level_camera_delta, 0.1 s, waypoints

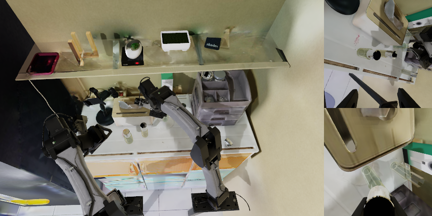R -8 763 494, 6 90 43, 23 -43 87, 31. L -232 683 310, 39 73 56, 68 -64 36, 57. Camera 903, 0 84 55, 100 0 0

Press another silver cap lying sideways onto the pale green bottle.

R503498507503503506469 L500499500500501500501
